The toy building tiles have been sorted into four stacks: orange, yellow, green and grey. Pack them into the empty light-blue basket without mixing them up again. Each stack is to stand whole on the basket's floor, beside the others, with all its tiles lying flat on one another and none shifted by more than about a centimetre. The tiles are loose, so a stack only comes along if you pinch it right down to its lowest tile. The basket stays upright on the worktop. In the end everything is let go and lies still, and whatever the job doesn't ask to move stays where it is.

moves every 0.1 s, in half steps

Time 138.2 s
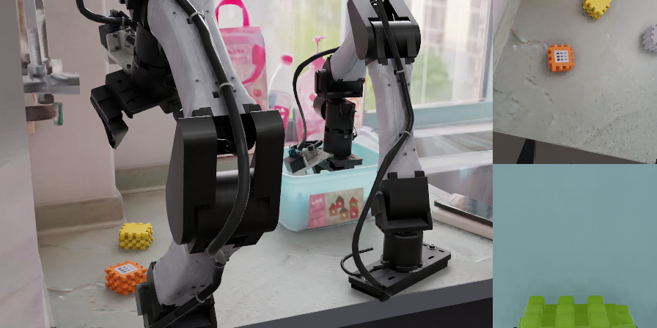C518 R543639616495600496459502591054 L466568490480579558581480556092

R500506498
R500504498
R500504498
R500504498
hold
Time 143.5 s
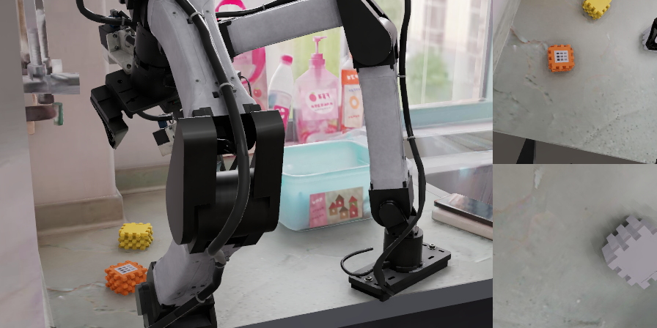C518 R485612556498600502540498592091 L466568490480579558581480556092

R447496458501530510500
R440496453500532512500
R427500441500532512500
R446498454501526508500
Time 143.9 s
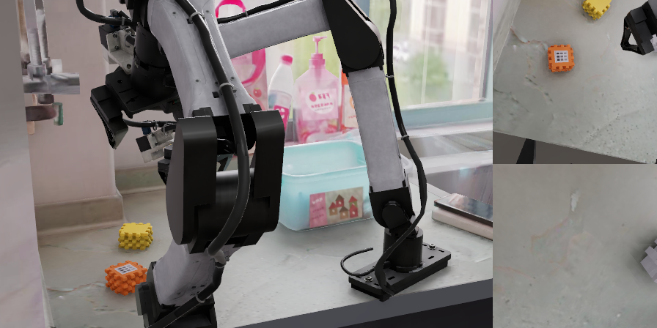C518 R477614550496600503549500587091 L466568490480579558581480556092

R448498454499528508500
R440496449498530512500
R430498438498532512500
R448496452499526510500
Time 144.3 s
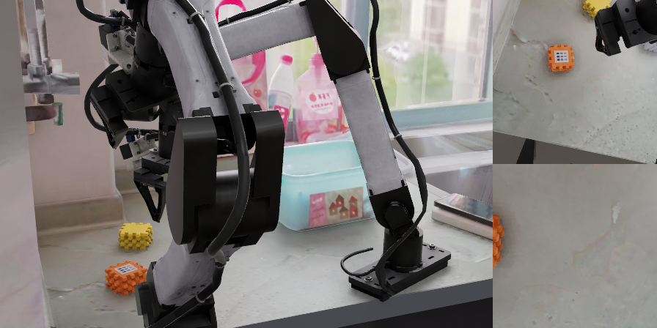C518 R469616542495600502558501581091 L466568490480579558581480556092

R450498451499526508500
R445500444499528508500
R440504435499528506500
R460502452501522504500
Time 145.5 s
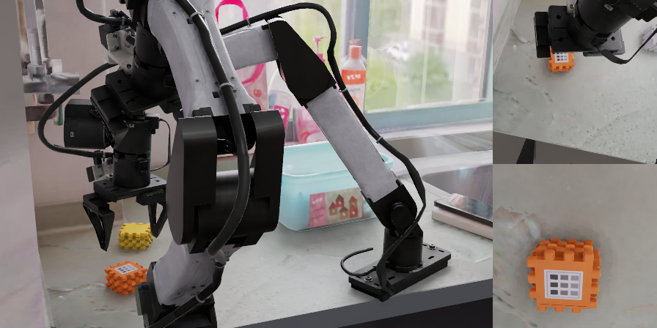C518 R453622526493600501575505566091 L466568490480579558581480556092

R483502490504506503500
R483502490504504503500
R483500490504504503500
R489496490503504505500
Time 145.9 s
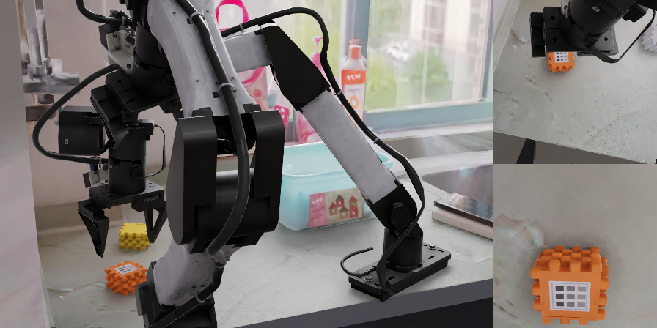C518 R451624526494600501576504565091 L466568490480579558581480556092

R491492491503502505500
R495490491504502503500
R495490491
R493490493505502505500
R493490493505502505500
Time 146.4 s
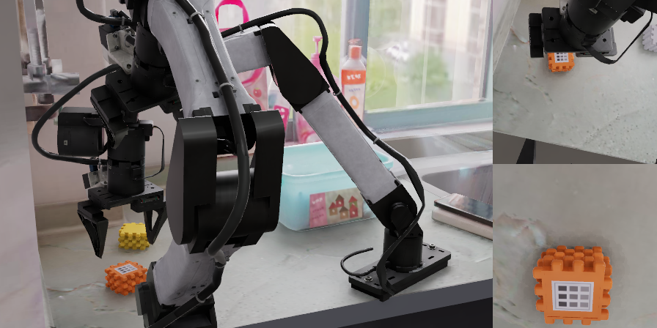C518 R451625525494600501577504564091 L466568490480579558581480556092

R497490495
R496490499
R495492503
R497494504
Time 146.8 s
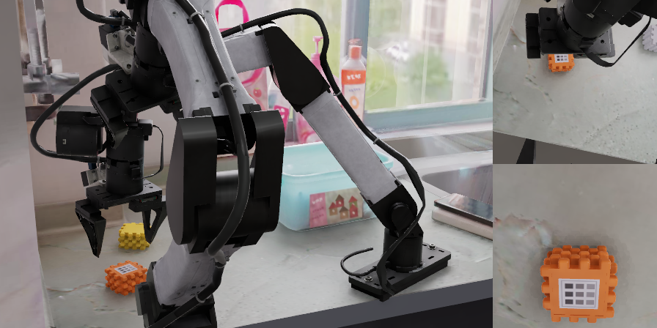C518 R450624524492600503577504564091 L466568490480579558581480556092

hold
hold
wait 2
R510518499498500498500
R518536501499500494500
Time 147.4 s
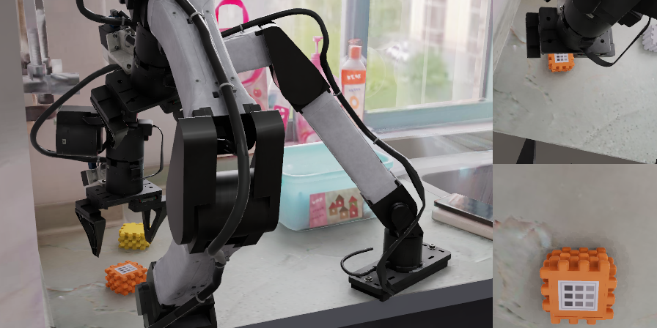C518 R450625525492600504577503564091 L466568490480579558581480556092

R524558501499500490500
R524564499500500488500
R520556499499500490500
R518558501500500488500
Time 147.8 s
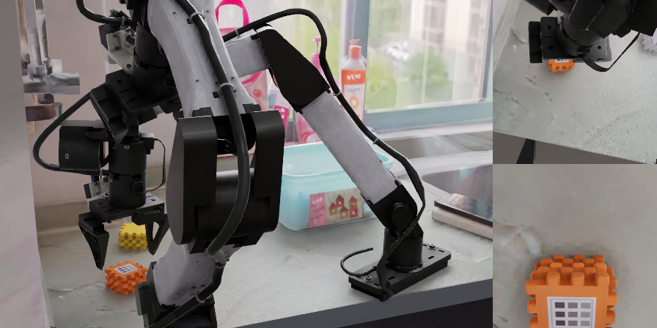C518 R451629525493600504577503564091 L466568490480579558581480556092

R518560501500500488500
R518560501500500488500
R520556499500500488500
R520546499499500490500
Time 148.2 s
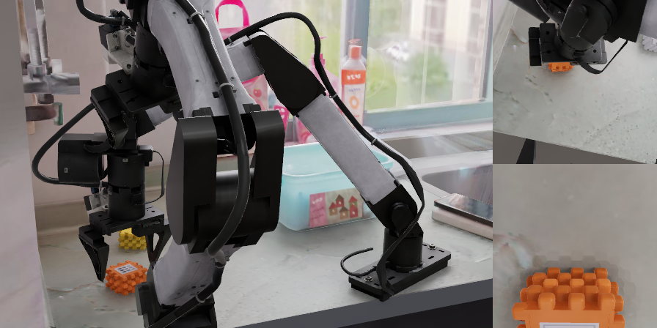C518 R451634525495600504577501564091 L466568490480579558581480556092

R514540500499500492500
R508538499499500492500
R504538499499500494500
R502534498
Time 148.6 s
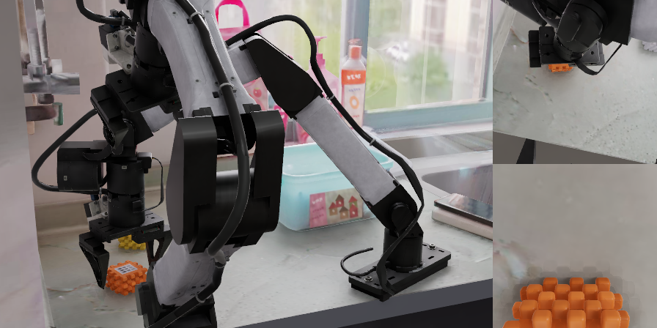C518 R451637525496600504577500564091 L466568490480579558581480556092

R502528498499500496477
R504526499499500496477
R502524498499500496489
R504522499
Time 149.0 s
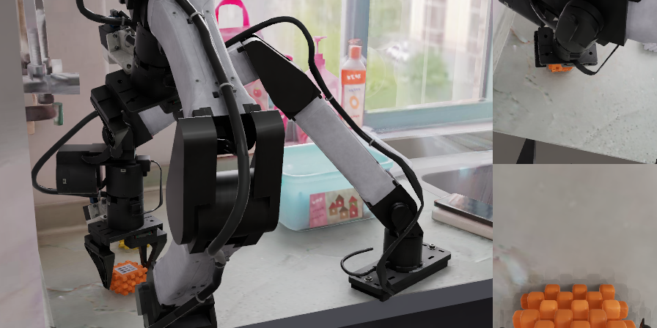C518 R451639525496600504577500564068 L466568490480579558581480556092

R504520499
R504518499
R504518499
R504514499
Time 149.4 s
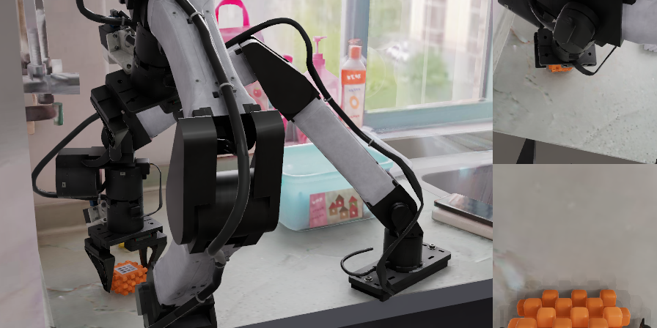C518 R451640525497600504577499564068 L466568490480579558581480556092

R504510499
R504506499
R502504498
R504504499
R504504499
R504504499
R504504499
R504504499
R504504499
R504504501
R504504501
R504504501
R504504501500500498475
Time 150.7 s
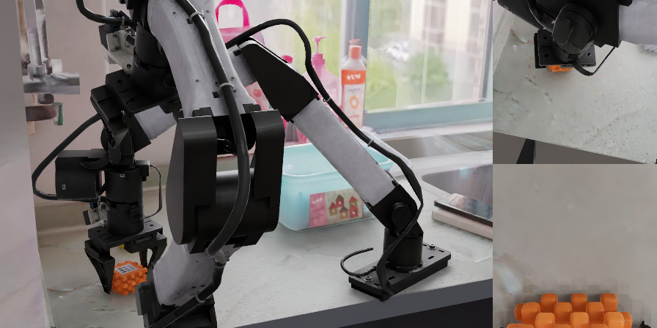C518 R451640525497600504577499564068 L466568490480579558581480556092

R504504501500500498475
R502504498500500500488
R502504498498500500490
R502504498498500500490
R502504498498500500490
R502492498
R502480498498500502490
R507452505499506504490
R514426514499512504490
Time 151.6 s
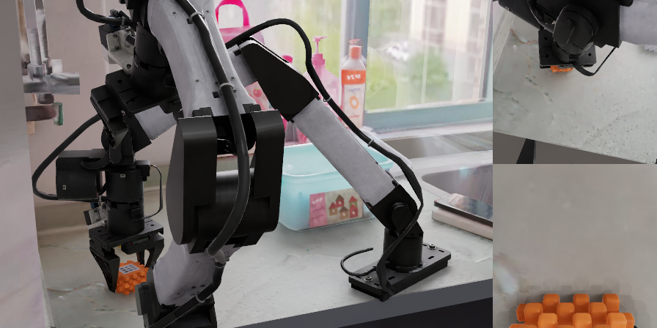C518 R452640525499600504578498563055 L466568490480579558581480556092

R528414532499522504490
R529404551501530510490
R532404561500534514490
R536410572502538512490
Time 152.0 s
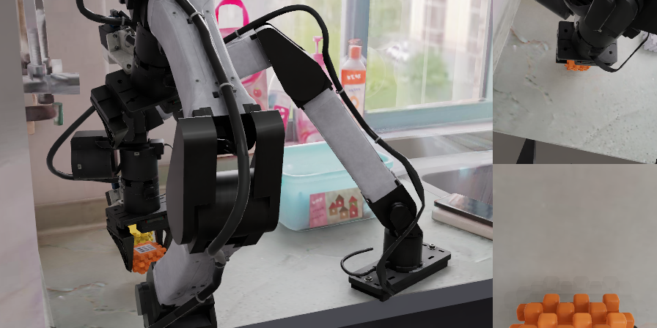C518 R459632530501600503585497553055 L466568490480579558581480556092

R543418571503540510490
R538426562503536510490
R539426564503538510490
R541424566505540509490
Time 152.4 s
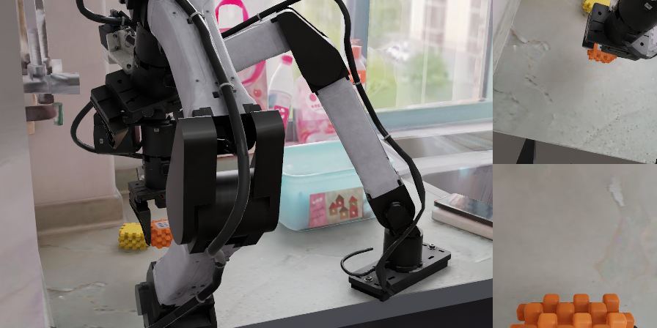C518 R466626539502600503593497536055 L466568490480579558581480556092

R538430560505536509490
R538430560505538511490
R544430563505542509490
R539436556505536509490
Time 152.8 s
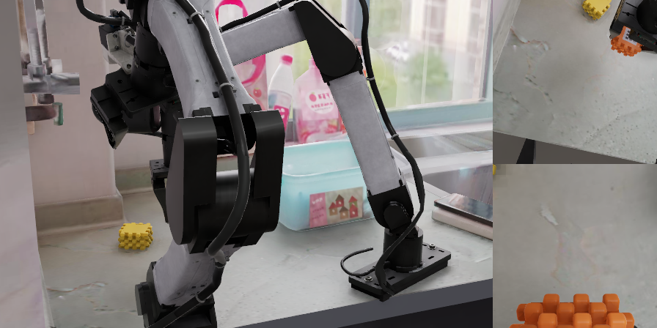C518 R473620547503600503598496518055 L466568490480579558581480556092

R538434560507538511490
R544434561507540509490
R541440554505536507490
R540438558507538509490
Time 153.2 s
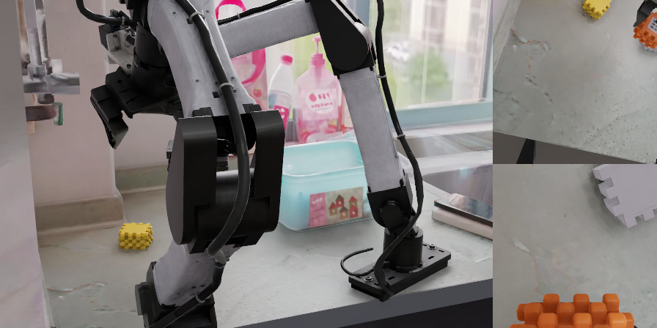C518 R479615554503600503600497501055 L466568490480579558581480556092

R546438561507540507490
R541442552507534507490
R545442557507536509490
R548442561507540507490
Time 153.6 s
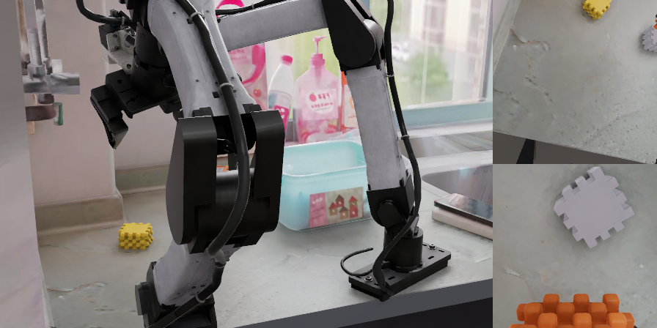C518 R486611563505600502598496481055 L466568490480579558581480556092

R543448554507534507490
R545446557509536509490
R548444561511538510490
R545444555509534509490
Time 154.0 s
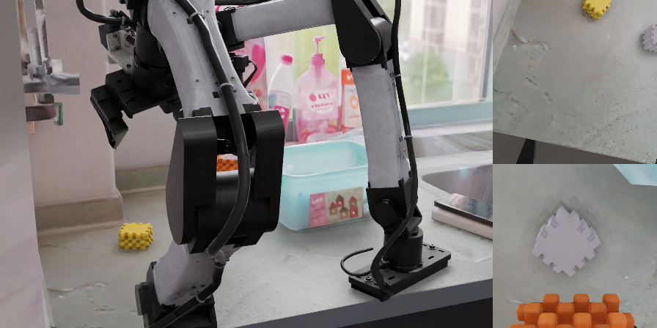C518 R493607571505600501593496462055 L466568490480579558581480556092

R549448557511536510490
R552448562511538510490
R547450555511534508490
R550456560509534505490
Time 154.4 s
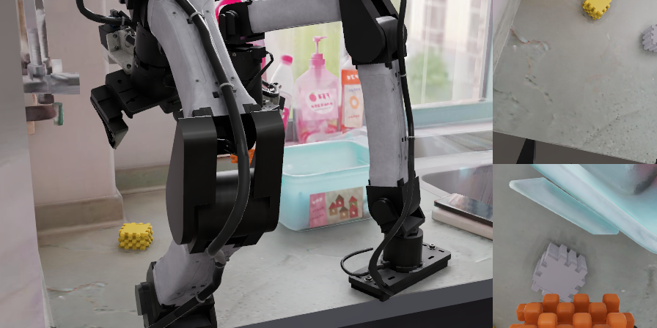C518 R500605579505600501584496446055 L466568490480579558581480556092

R551462566509536505490
R546464563509532505490
R548462563511534506490
R549460567511534506490
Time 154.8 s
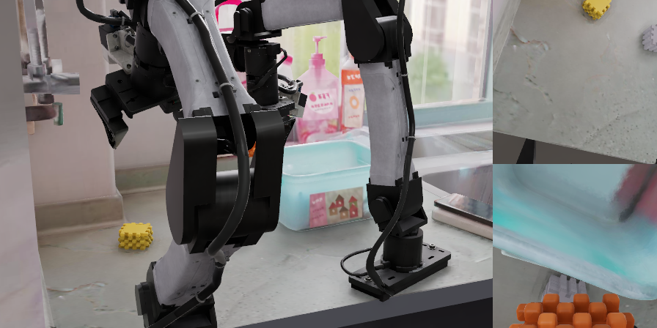C518 R508605588505600500573496432055 L466568490480579558581480556092

R547460567511534506490
R549464569510532503490
R551470570508534501490
R553474570508532501490
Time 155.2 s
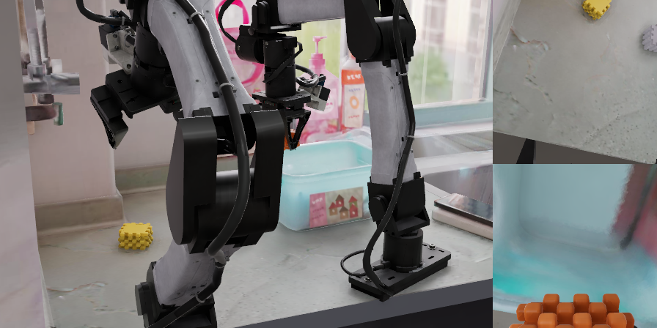C518 R517604598505600500559497420055 L466568490480579558581480556092

R547480567510530501490
R538482562512524502490
R530484559512520502490
R525482554512518502490
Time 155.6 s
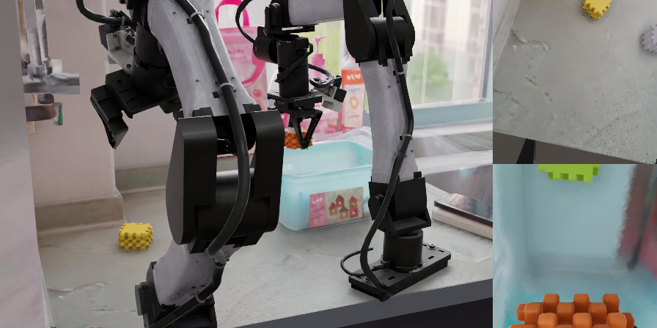C518 R523605605505600498549496413055 L466568490480579558581480556092

R518478545512514502490
R513482534512510502490
R510488528510508501490
R511492522508506499490
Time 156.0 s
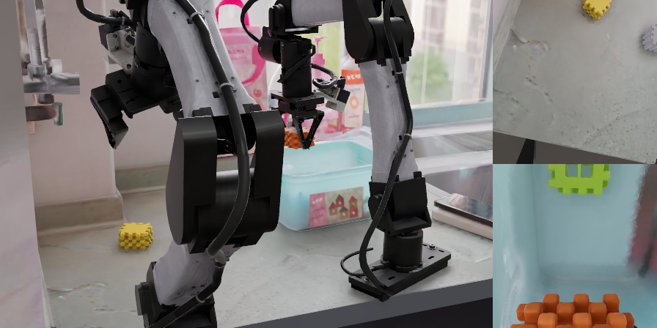C518 R524606608504600500546498411055 L466568490480579558581480556092

R512498516506506499490
R512500514504506499490
R517504510503508496490
R517502510503506496490
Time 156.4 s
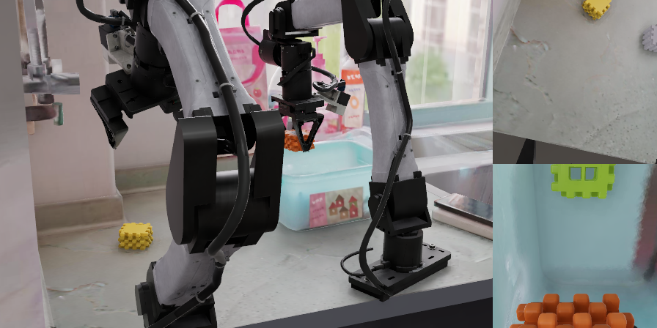C518 R524608609504600500544498410055 L466568490480579558581480556092

R515498508503506496490
R513492508505504497490
R513490510504504499490
R513490510504504499490
